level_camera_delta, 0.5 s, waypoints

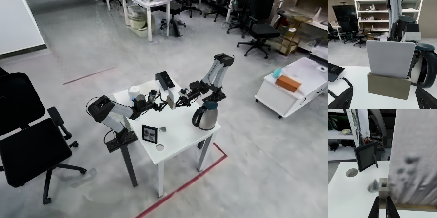R 97 921 906, -85 31 -43, -45 -2 89, 11. L -4 866 909, 82 5 57, 57 1 -82, 94. Camera 1116, 0 73 69, 100 -1 0

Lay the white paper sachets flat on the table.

R500501501500501499489 L543490510504499495501
